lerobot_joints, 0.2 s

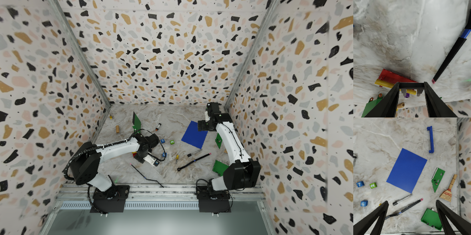R joints 7 83 82 -63 3 5, 336 -272 216, 44 0 -90, 1 -100 1, 93. L joints -48 92 59 -60 -9 74, 192 138 59, 8 15 -99, -86 51 1, 47. Camera -133 -52 872, 64 -3 -76, 0 -100 4
{"right_j1.pos": 6.7, "right_j2.pos": 82.9, "right_j3.pos": 81.6, "right_j4.pos": -63.2, "right_j5.pos": 2.6, "right_j6.pos": 5.1, "right_grip.pos": 100, "left_j1.pos": -47.6, "left_j2.pos": 91.7, "left_j3.pos": 58.8, "left_j4.pos": -60.4, "left_j5.pos": -9.1, "left_j6.pos": 73.8, "left_grip.pos": 51}

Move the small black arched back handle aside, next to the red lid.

{"right_j1.pos": 6.7, "right_j2.pos": 82.9, "right_j3.pos": 81.6, "right_j4.pos": -63.2, "right_j5.pos": 2.6, "right_j6.pos": 5.1, "right_grip.pos": 100, "left_j1.pos": -40.3, "left_j2.pos": 84.7, "left_j3.pos": 54.4, "left_j4.pos": -61.4, "left_j5.pos": -9.4, "left_j6.pos": 80.4, "left_grip.pos": 4}
